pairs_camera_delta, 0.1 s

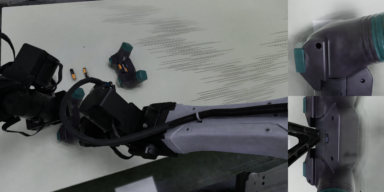R -148 90 509, -69 14 71, 72 10 69, 37. L -208 53 533, 11 25 96, 95 -31 -3, 0. Camera 562, 14 -50 -86

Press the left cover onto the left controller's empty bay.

R: position x=+0 y=+0 z=+0 grip=-7 | L: position x=-3 y=-1 z=-11 rotation rx=+0.2 ry=-0.7 rz=-0.1
